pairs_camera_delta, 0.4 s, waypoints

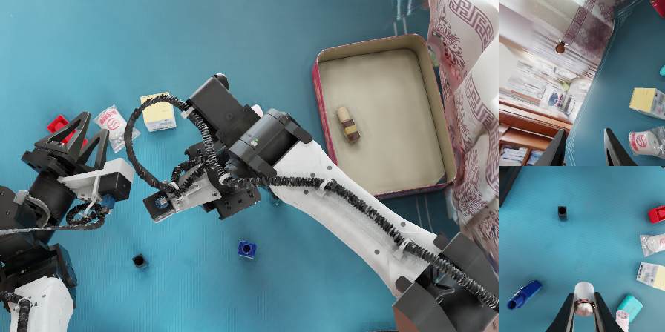R -70 38 926, -45 32 83, -47 -88 8, 19. L -216 -52 915, 42 -84 34, 43 52 74, 37. Camera 1058, 0 -23 -97

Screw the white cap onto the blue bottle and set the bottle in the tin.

R: position x=+63 y=+70 z=-1 rotation rx=+17.5 ry=+16.3 rz=-38.5 grip=-13 | L: position x=-3 y=+2 z=+4 rotation rx=-0.1 ry=+0.4 rz=-1.2 grip=+1
